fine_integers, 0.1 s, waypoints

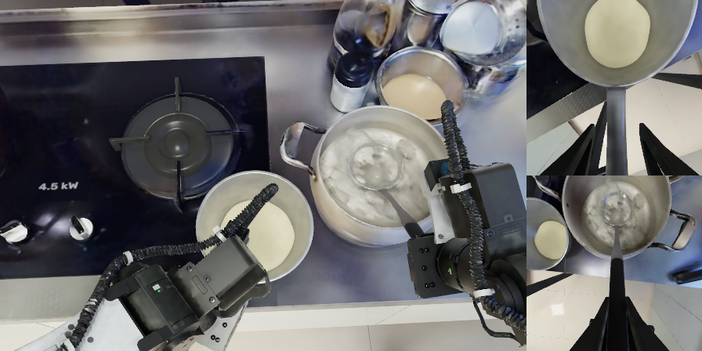R 198 -223 185, 33 3 -94, 11 -99 0, 20. L 161 64 104, 19 -9 -98, -49 -87 -1, 57. Camera 54 -5 820, 38 -2 -92, -5 -100 0
19798,-22286,18453,-30784,-1633,-5276,2044,16134,6443,10436,29799,-7915,3286,5748

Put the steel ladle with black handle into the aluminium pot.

21215,-21954,15253,-30588,-1631,-5320,0,16818,5993,8811,29692,-7777,3610,5166
